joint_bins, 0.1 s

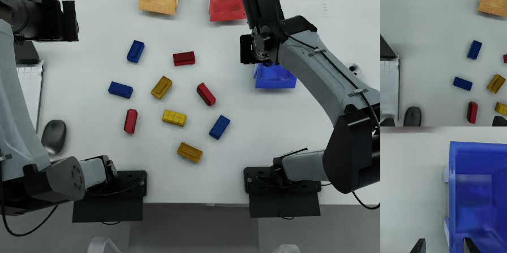R joints 17 81 58 -43 13 15, 321 -171 428, 43 -11 -89, -3 -99 10, 36. L joints 13 77 99 -85 5 10, 272 276 617, 46 2 -89, 2 -100 -1, 92. Camera -82 17 1105, 29 -1 -96, -3 -100 0

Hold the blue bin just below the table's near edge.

126 135 123 140 127 126 100 128 128 128 128 128 128 255
